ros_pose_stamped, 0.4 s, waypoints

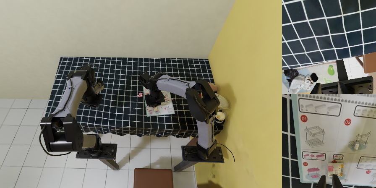R 264 -27 39, -1 -1 -100, 25 -97 1, 11. L 201 293 137, -1 0 -100, -25 -97 0, 25. Camera -174 30 879, 52 2 -85, 3 -100 -1
right_pose: {position: {x: 0.2635, y: -0.0274, z: 0.0388}, orientation: {x: 0.992, y: 0.124, z: -0.003, w: 0.006}}
right_gripper: {position: 0.0106}
left_pose: {position: {x: 0.2008, y: 0.2929, z: 0.1370}, orientation: {x: -0.992, y: 0.128, z: 0.005, w: 0.001}}
left_gripper: {position: 0.0254}

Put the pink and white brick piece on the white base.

right_pose: {position: {x: 0.2642, y: -0.0274, z: 0.0600}, orientation: {x: 0.992, y: 0.128, z: 0.007, w: -0.001}}
right_gripper: {position: 0.0118}
left_pose: {position: {x: 0.2008, y: 0.2927, z: 0.1370}, orientation: {x: -0.992, y: 0.128, z: 0.005, w: 0.000}}
left_gripper: {position: 0.0262}
